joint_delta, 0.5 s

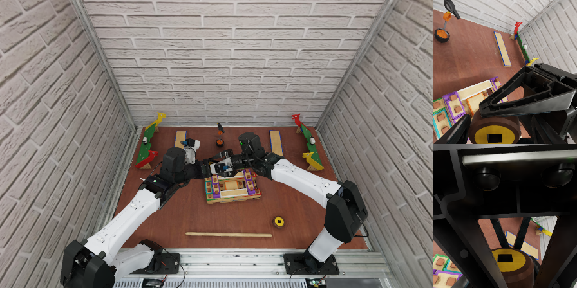R joints 39 97 76 -10 -39 -65, 304 82 249, 10 91 -40, 76 20 62, 51. L joints -27 64 51 -13 21 -33, 300 87 264, 58 -69 -43, -37 -69 62, 65. Camera -118 65 903, 63 0 -78, 0 -100 0

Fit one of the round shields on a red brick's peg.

R500500498500500500460 L519460500434516511501
